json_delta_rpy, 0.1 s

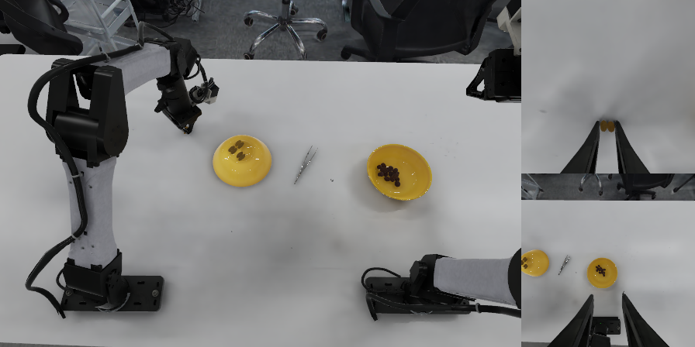R 277 -354 322, 47 1 -88, 0 -100 -1, 35. L 425 212 14, -2 1 -100, -72 -69 0, 18. Camera -81 2 715, 46 1 -89, 1 -100 -1

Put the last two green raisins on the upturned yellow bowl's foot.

{"right": {"grip": 0.39}, "left": {"position": {"x": 2.2, "y": -0.6, "z": 14.8}, "rotation": {"roll": -0.4, "pitch": -1.9, "yaw": 0.0}, "grip": 0.19}}
